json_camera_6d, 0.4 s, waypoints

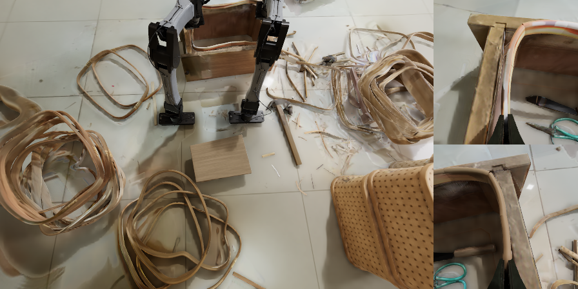R 247 -694 913, 2 -37 93, 100 5 0, 6. L -133 -636 893, -22 -35 91, 95 -29 12, 6. Camera 898, 2 -28 -96
{"right": {"position": [0.247, -0.694, 0.913], "rotation": [0.048, -0.930, -0.365, 0.999, 0.051, 0.001], "gripper": 0.006}, "left": {"position": [-0.133, -0.636, 0.893], "rotation": [-0.223, -0.891, -0.395, 0.949, -0.291, 0.119], "gripper": 0.006}}

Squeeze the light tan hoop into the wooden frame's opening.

{"right": {"position": [0.218, -0.691, 0.903], "rotation": [0.038, -0.922, -0.384, 0.995, -0.002, 0.103], "gripper": 0.000}, "left": {"position": [-0.105, -0.635, 0.881], "rotation": [-0.231, -0.888, -0.398, 0.965, -0.260, 0.019], "gripper": 0.000}}
